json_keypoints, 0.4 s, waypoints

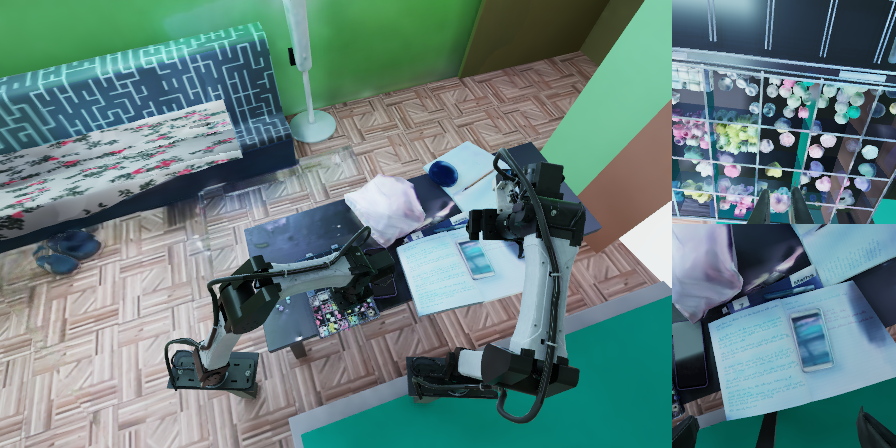R 277 -349 310, 47 1 -88, 2 -100 0, 92. L 183 -40 43, -1 2 -100, 47 -88 -2, 11. Camera -142 -20 993, 52 2 -85, 3 -100 -1
{"right": {"points": [221.1, -350.2, 416.3, 276.4, -292.9, 310.5, 278.5, -404.7, 310.3]}, "left": {"points": [184.0, -41.9, 163.0, 190.1, -53.1, 42.7, 175.8, -26.0, 43.4]}}

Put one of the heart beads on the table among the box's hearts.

{"right": {"points": [221.2, -350.0, 416.5, 276.5, -292.8, 310.7, 278.6, -404.6, 310.5]}, "left": {"points": [184.0, -41.9, 163.0, 193.1, -58.7, 42.6, 172.9, -20.4, 43.5]}}
